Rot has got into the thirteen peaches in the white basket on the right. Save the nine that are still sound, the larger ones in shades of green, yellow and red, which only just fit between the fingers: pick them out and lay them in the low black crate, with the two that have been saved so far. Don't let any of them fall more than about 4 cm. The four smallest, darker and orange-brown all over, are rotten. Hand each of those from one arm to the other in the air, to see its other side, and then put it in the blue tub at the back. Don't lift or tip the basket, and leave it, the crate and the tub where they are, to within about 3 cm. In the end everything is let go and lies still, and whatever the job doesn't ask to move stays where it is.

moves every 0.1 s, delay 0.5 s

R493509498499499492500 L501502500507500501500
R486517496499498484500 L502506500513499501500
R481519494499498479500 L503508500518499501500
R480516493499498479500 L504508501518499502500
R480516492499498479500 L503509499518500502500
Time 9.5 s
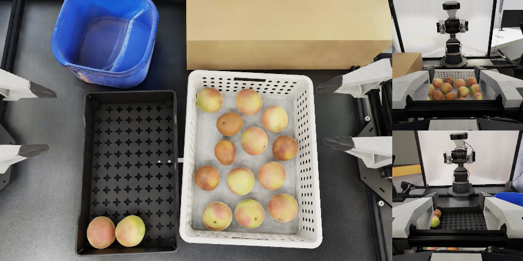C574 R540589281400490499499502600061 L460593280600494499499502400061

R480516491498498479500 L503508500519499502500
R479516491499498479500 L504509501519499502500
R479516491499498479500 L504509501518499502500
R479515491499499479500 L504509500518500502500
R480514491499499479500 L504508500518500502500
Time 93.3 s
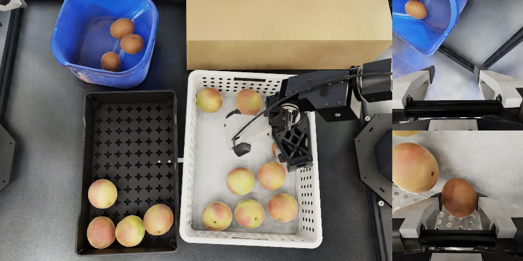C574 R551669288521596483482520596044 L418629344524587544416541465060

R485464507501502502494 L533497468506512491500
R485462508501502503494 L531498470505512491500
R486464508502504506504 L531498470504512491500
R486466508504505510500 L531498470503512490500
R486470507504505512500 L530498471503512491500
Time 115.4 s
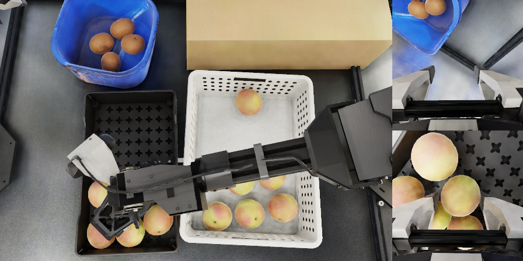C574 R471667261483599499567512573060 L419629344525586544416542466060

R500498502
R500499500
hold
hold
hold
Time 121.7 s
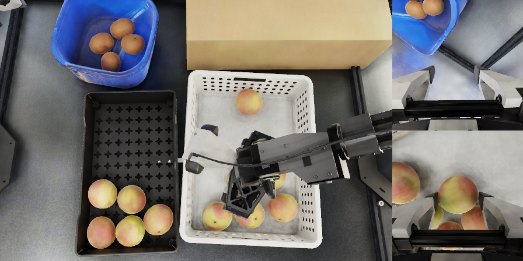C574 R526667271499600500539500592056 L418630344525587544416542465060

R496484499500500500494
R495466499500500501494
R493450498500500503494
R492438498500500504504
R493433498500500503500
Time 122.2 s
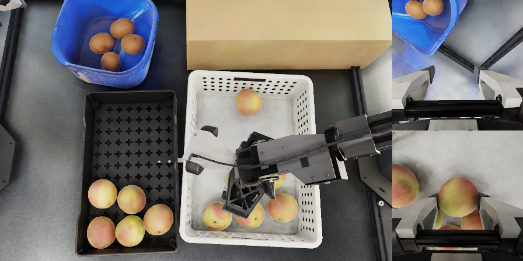C574 R526667271499600500538500592050 L418630344525587544416542465060

R493451499499500503500
R495472499499500503500
R495486499500500504500
R494489498500500504500
R494489498499500504500
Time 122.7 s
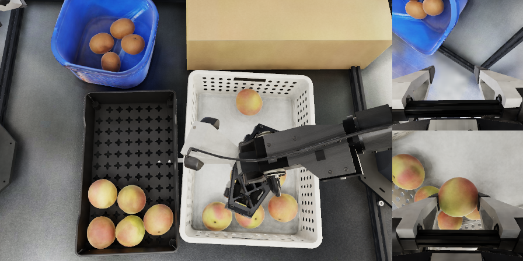C574 R526651272501600501538499592050 L418630344525587544416542465060

R494489498499500504500
R496492499
R497495499
R498497500
hold
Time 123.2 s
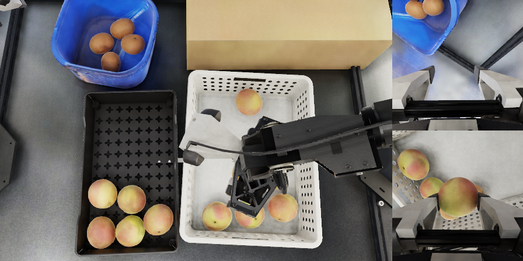C574 R526646272501600501538499592050 L418630344525587544416542465060

hold
hold
hold
hold
R485500499500497500500
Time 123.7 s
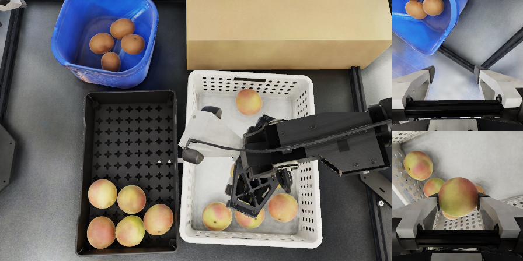C574 R525644271498600500538500592050 L418630344525587544416542465060

R469500499500495500500
R473503499501495499500
R472506499501494497500
R467506500501491497500
R461506501500490498500
R473506502500493498500
R473505502500493498500
R467504501500491499500
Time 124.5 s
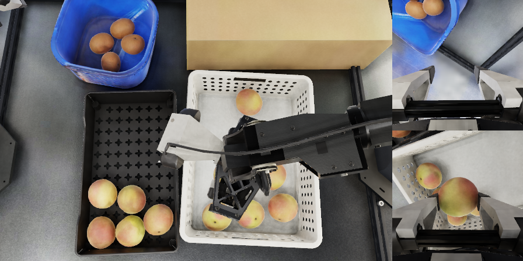C574 R515642270496600500532501595050 L418630344525587544416542465060

R461505500501490499500
R473505501501493499500
R477514501500493498500
R475523501500490499500
R473529501500489499500
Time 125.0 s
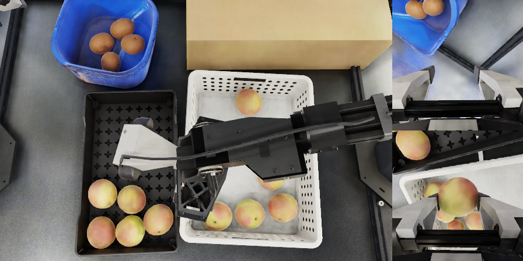C574 R500643270497600500518500598050 L418630344525587544416542465060

R482532502500492499500
R491531502500495499500
R497528502500497499500
R500525502500497499500
R503523502500497499500
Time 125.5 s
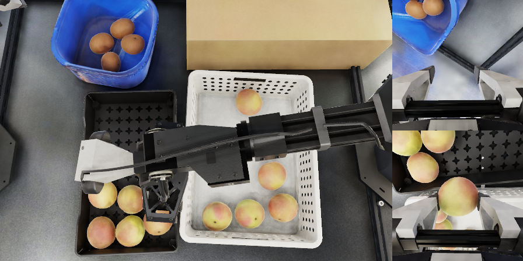C574 R487649269498600500503500600050 L418630344525587544416542465060

R504518502
R505515502
R506515503
R505516503
R505515502
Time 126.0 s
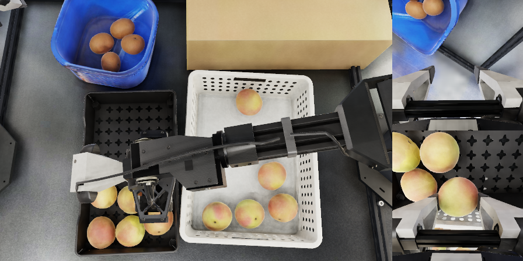C574 R484659269496600500497500600050 L418630344525587544416542465060

R505515502
R505515502
R505512503500500497514
R506509502500500497511
R505507503500500498508
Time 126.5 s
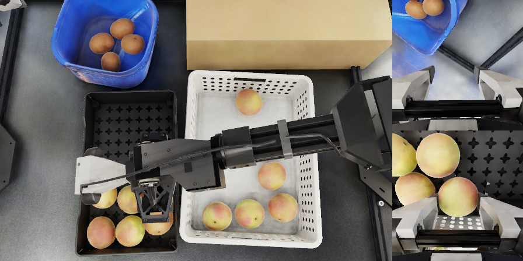C574 R484662269496600500496500600050 L418630344525587544416542465060

R505506502
R505506503
R505506502
R504505502
R503504501
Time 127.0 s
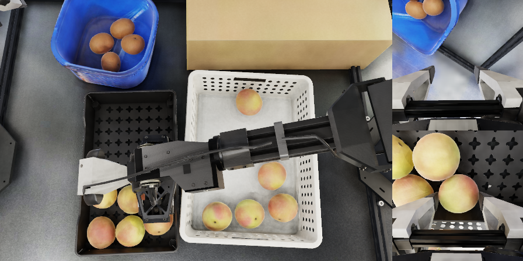C574 R484665269497600500496500600060 L418630344525587544416542465060

R501502501
hold
hold
hold
hold
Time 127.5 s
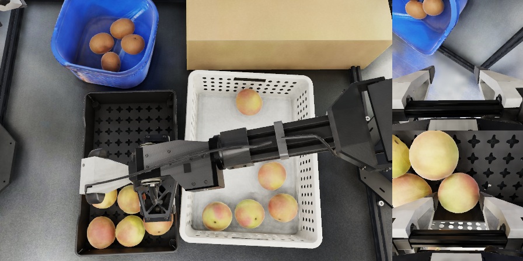C574 R485666270498600500496500600060 L418630344525587544416542465060

R500485500
R500470499
R499449502501506501500
R497433502502512503500
R507437510503517505500
R516450519503520505500
R524468525503521504500
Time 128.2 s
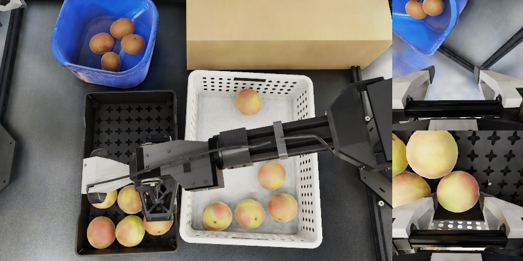C574 R487665270501600500496500600060 L418630344525587544416541465060

R529482531503522502500
R520490522502514502500
R520491521502514503500
R524492523502517503500
R528492526503521503500
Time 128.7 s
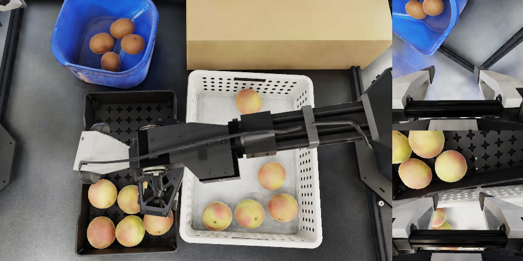C574 R492647274500600503521497598060 L418630344525587544416541465060

R529492530503522503500
R529493530503522502500
R530494528503521502500
R529495528503521502500
R529495527503522502500
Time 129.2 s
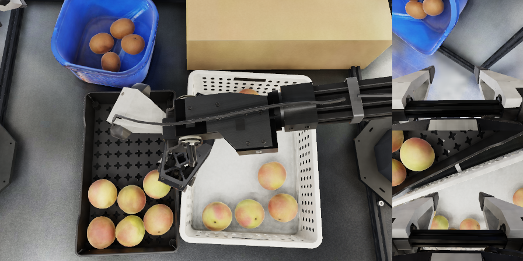C574 R503645285500600506546494589060 L418630344525587544416541465060

R528497527503522502500
R528497527503521502500
R527499526504521502500
R528500525504521501500
R524506523503520501500
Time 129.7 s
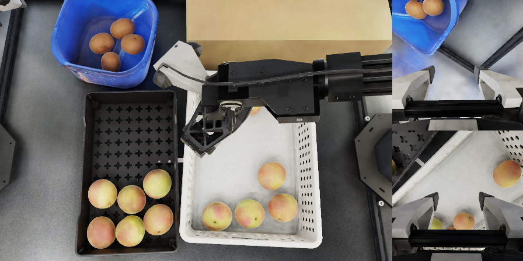C574 R516644297501600509573493568060 L418630344525587544416541465060

R520512520502518501500
R515513516502515501500
R510513511502509500500
R506513507502504500500
R503512504
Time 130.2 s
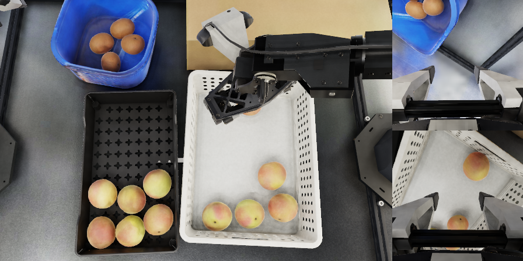C574 R529645308503599513592492538060 L418630344525587544416541465060

R503512504501502500500
R503512503
R504513503500503498500
R504514503500502498500
R504513504
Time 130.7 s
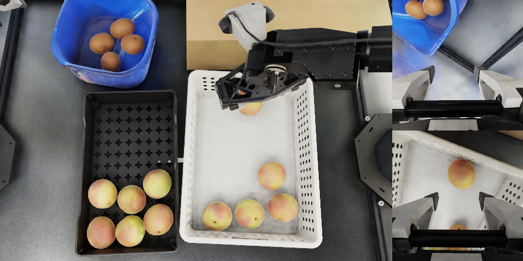C574 R532649312503599514595493529060 L418630344525587544416541465060

R503510503
R503507502
R503506501
R504506501
R503505501
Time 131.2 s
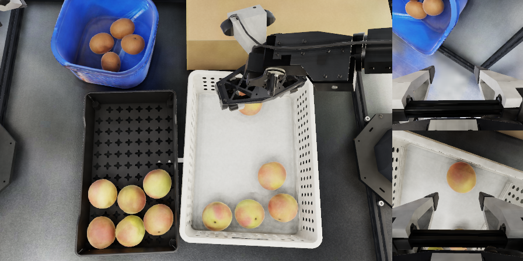C574 R532653313503599514596494527060 L418630344525587544416542465060

R502503501
R501502501
hold
hold
hold
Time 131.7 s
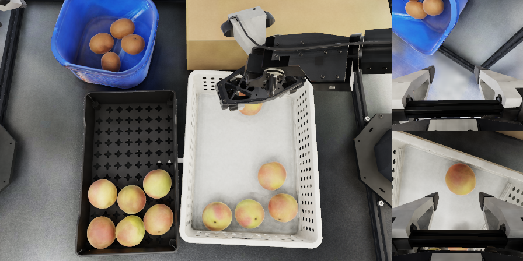C574 R532654313503599514596493527060 L418630344525587544416542465060

hold
R501512502501505501500
R501524506501509501500
R502530506500508500500
R502530506500505500500
R502522504500503500494
R501516502500501500494
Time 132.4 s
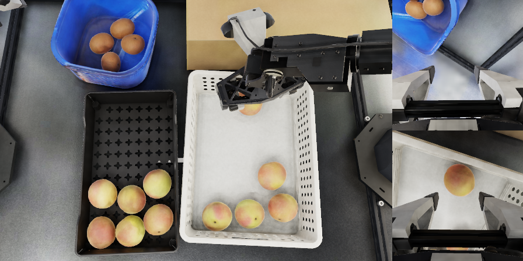C574 R533655313504599514597493524060 L418630344525587544416542465060

R501508501500500500488
R500504500500500500488
R500501499500500500488
R500501499500500500488
R498493499500500500488
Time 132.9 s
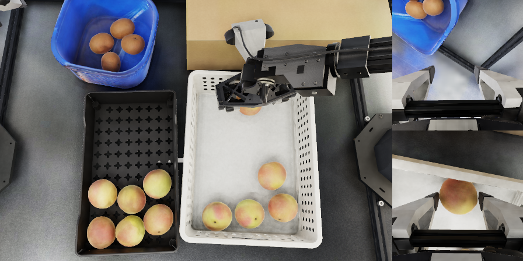C574 R534667315505599514598493516056 L418630344525587544416542465060

R496484499500499500494
R494466496500498500494
R491450494500498502494
R490438493501497503504
R489433490501496503500
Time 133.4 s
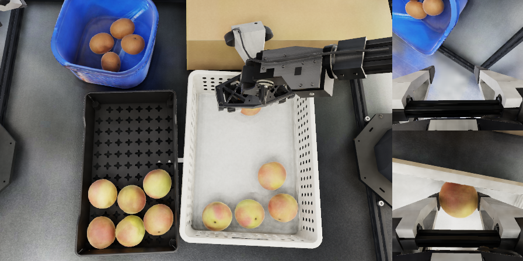C574 R534667315505599514598493516050 L418630344525587544416542465060

R490452492500496504500
R493473494500497503500
R494486498500498503500
R494489498501498503500
R493489498501498503500
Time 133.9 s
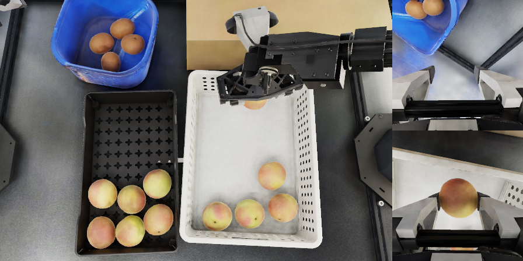C574 R533651314508599514598490517050 L418630344525587544416542465060

R493489498501498503500
R495492499
R497495499
hold
hold
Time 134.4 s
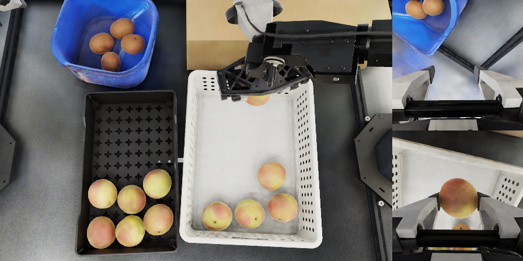C574 R533646313507599514598491518050 L418630344525587544416542465060

hold
hold
hold
R489500494499494501500
R478500487499488500500
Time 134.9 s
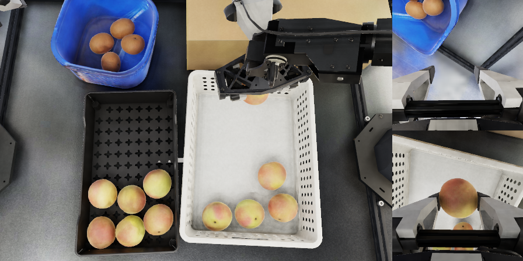C574 R531644313505599515598493519050 L418630344525587544416541465060

R470502482498483500500
R468505480498480499500
R467506481498479499500
R467506481498479499500
R467506480498479500500
R466506480498479500500
R466505480498480500500
R465505480498480500500
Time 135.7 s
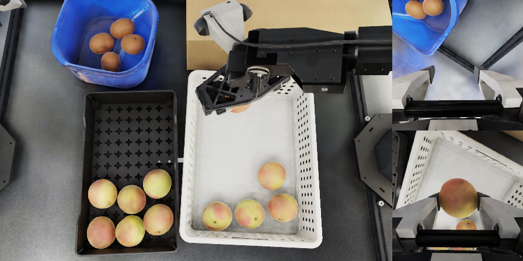C574 R519642307499599514589495545050 L418630344525587544416541465060

R464505480498479500500
R464505478498479500500
R464504479498479500500
R463504478498479501500
R462504478499480501500
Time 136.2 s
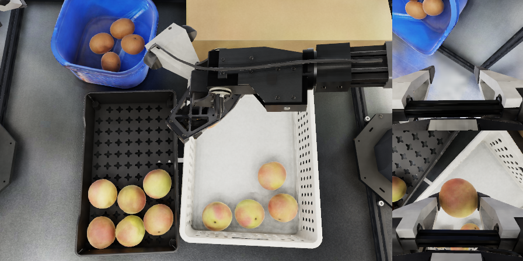C574 R504643298494599511569496572050 L418630344525587544416541465060

R462503478499480501500
R475502485499487501500
R475504485498487501500
R471507484499484501500
R477507487499488501500
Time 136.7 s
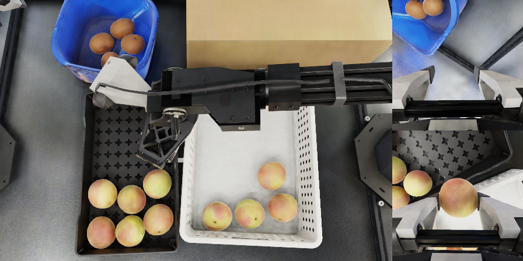C574 R487643290490599507541498591050 L418630344525587544416541465060

R481516487499487502500
R481527488499485502500
R485524492499488502500
R492525494498492501500
R495525496498495501500
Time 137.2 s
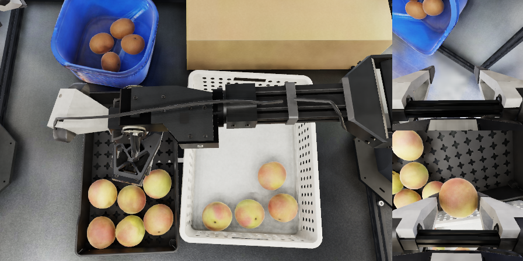C574 R475645283488599504518498598050 L418630344525587544416541465060

R498526499499496501500
R502526499499497500500
R502522499
R502518500
R502516500
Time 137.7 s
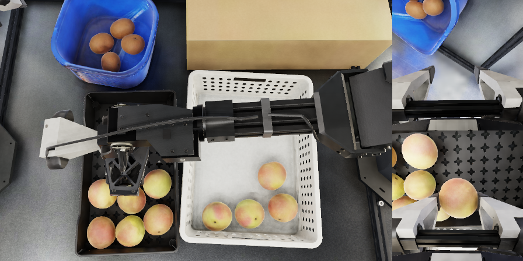C574 R470654280485599501500499600050 L418630344525587544416541465060

R503514500
R503514501
R502513500
R503514500
R503512501499500499514
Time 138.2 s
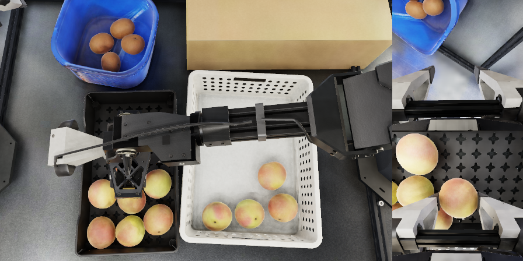C574 R469662279484599501497499600050 L418630344525587544416542465060

R502507501499500499512
R502507501499500499508
R503505501
R502506501
R502505501
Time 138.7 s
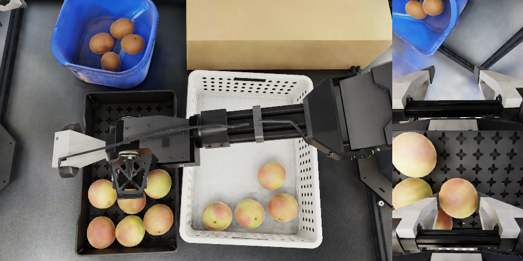C574 R470665279484599501497499600053 L418630344525587544416542465060

R502504501
R502504501
R501503501
R501502502
hold
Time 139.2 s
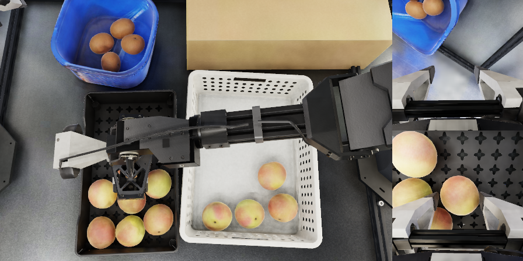C574 R470665279484599500496499600060 L418630344525587544416542465060

hold
hold
hold
hold
hold
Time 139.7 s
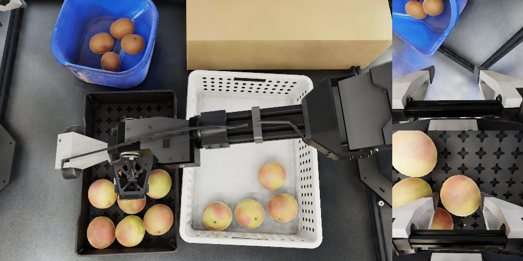C574 R470666279485599500496500600060 L418630344525587544416542465060

R502484499
R504467499
R509447499499497501500
R510428498497493503500
R519437494497491504500
R528456492496491504500
R536472489497490503500
R524481491498493502500
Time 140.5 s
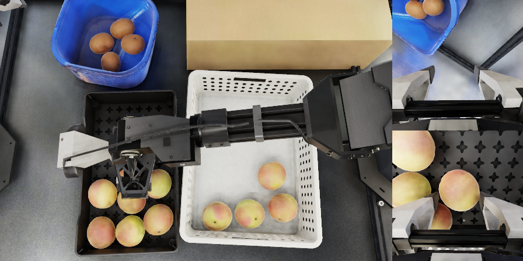C574 R473662279488599499495500600060 L418630344525587544416542465060

R525488491498493502500
R532492488497492501500
R538493485496490502500
R527493486497492502500
R528493486497492502500
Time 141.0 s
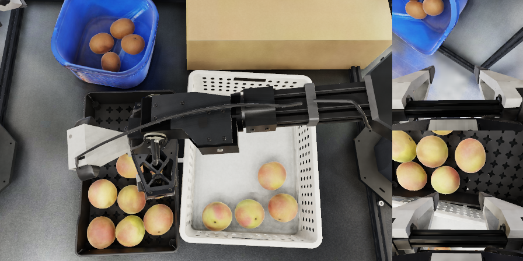C574 R484646276486599493481504598060 L418630344525587544416542465060

R533495485497490501500
R539495484497489502500
R528495487498492501500
R528496486497491501500
R534497485497490501500
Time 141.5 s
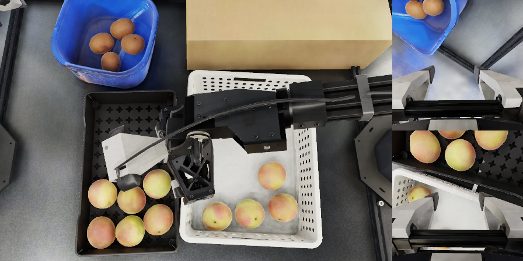C574 R497645273487598488469508595060 L418630344525587544416541465060

R540498483496488501500
R528498487497491501500
R528503486497490500500
R530507486497489500500
R530507485497489500500
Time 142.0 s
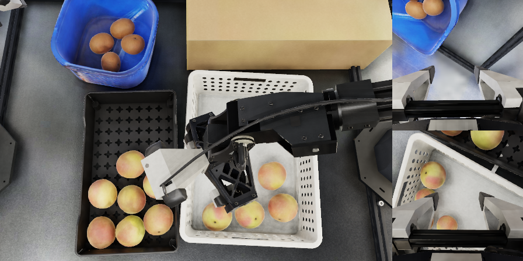C574 R511644268488598482456511589060 L418630344525587544416541465060

R526506486497491500500
R518510488498493500500
R511513490499495500500
R506514491499496499500
R504512492499497499500
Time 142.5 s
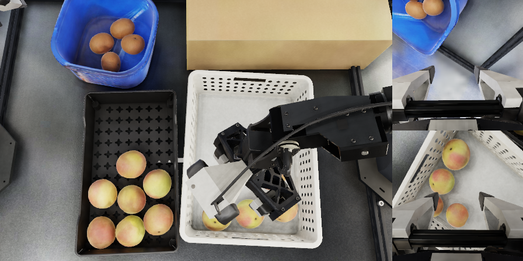C574 R525645263490597477441513580060 L418630344525587544416541465060

R504512493499497499500
R505513494499497498500
R504513494499497498500
R505514494499498497500
R505513494499498497500
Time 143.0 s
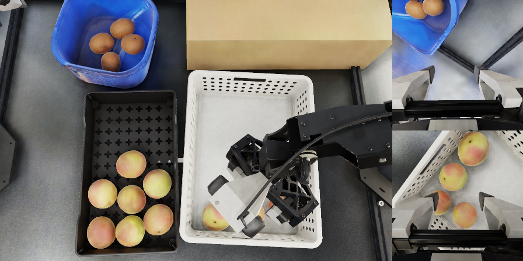C574 R529648259490596475435513575060 L418630344525587544416541465060

R504509495
R503507496
R503506497
R503506497
R503506496
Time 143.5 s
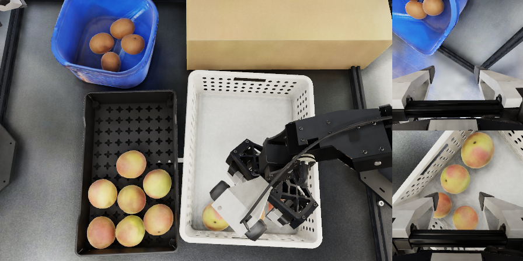C574 R529651258490596473433513573060 L418630344525587544416541465060

R502504497
R502503498
hold
hold
hold
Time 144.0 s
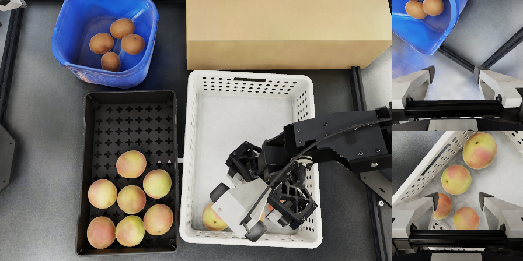C574 R530652258491596473433514572060 L418630344525587544416541465060

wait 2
R500509497500497501500
R499519494501494501500
R499525492501493502500
R499528492500493502500
R498524493500496501500
R498520495500498500500
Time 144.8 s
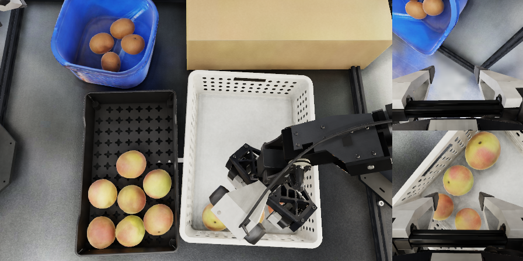C574 R530654257493596473432515571060 L418630344525587544416541465060

R498514497500499501494
R498510497500499501494
R499505499500500501488
R500502500500500500488
R500500500500500500488
